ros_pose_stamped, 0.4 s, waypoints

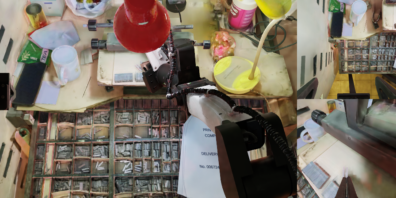R 458 -44 142, 65 56 -51, 64 -76 -2, 2. L 273 271 310, 45 0 -89, 0 -100 0, 94. Camera -36 -48 824, 49 -1 -87, -1 -100 0
right_pose: {position: {x: 0.4585, y: -0.0443, z: 0.1420}, orientation: {x: -0.818, y: -0.293, z: -0.462, w: 0.178}}
right_gripper: {position: 0.0021}
left_pose: {position: {x: 0.2728, y: 0.2713, z: 0.3096}, orientation: {x: -0.972, y: 0.002, z: -0.233, w: 0.001}}
left_gripper: {position: 0.0940}

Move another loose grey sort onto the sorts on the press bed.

right_pose: {position: {x: 0.4605, y: -0.0442, z: 0.1411}, orientation: {x: -0.815, y: -0.294, z: -0.467, w: 0.177}}
right_gripper: {position: 0.0279}
left_pose: {position: {x: 0.2728, y: 0.2712, z: 0.3098}, orientation: {x: -0.972, y: 0.002, z: -0.234, w: 0.001}}
